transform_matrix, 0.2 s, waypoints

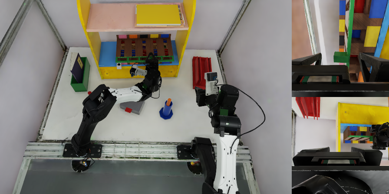R 227 -283 304, 88 17 -44, -19 98 0, 47. L 451 -54 236, 100 7 1, 1 -1 -100, 79. Camera -198 -24 969, 49 -1 -87, 1 -100 1
right matrix: -0.432 -0.188 0.882 0.227 -0.079 0.982 0.170 -0.283 -0.898 0.004 -0.439 0.304; gripper: 0.047
left matrix: 0.066 0.011 0.998 0.451 -0.998 -0.011 0.067 -0.054 0.012 -1.000 0.010 0.236; gripper: 0.079

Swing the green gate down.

right matrix: -0.409 -0.172 0.896 0.232 -0.073 0.985 0.156 -0.286 -0.909 -0.002 -0.416 0.309; gripper: 0.048
left matrix: 0.051 0.001 0.999 0.464 -0.999 0.005 0.051 -0.055 -0.005 -1.000 0.001 0.209; gripper: 0.080
